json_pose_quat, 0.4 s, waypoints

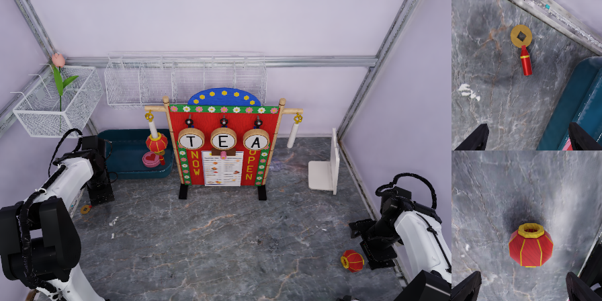R 176 -408 97, 2 -1 -100, -99 -11 -1, 80. L 396 417 108, 22 29 -93, 87 37 32, 80. Camera -57 18 817, 66 -4 -75, -3 -100 2
{"right": {"position": [0.176, -0.408, 0.097], "rotation": [0.001, -0.744, 0.668, -0.009], "gripper": 0.080}, "left": {"position": [0.396, 0.417, 0.108], "rotation": [0.014, 0.531, 0.827, 0.184], "gripper": 0.080}}

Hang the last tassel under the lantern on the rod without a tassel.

{"right": {"position": [0.171, -0.406, 0.087], "rotation": [0.004, -0.751, 0.660, 0.001], "gripper": 0.082}, "left": {"position": [0.399, 0.436, 0.092], "rotation": [-0.049, 0.465, 0.865, 0.181], "gripper": 0.041}}
